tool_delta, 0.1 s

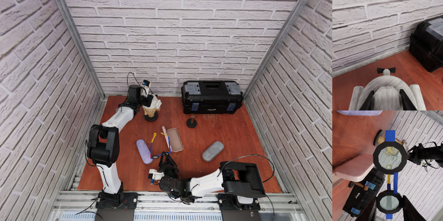R 10 757 305, -22 13 97, -50 -87 1, 37. L -95 684 662, 36 46 81, 91 1 -41, 36. Camera 900, 1 78 62, 100 -2 0

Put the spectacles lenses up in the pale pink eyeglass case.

R500500500500500500486 L489500507501500499486
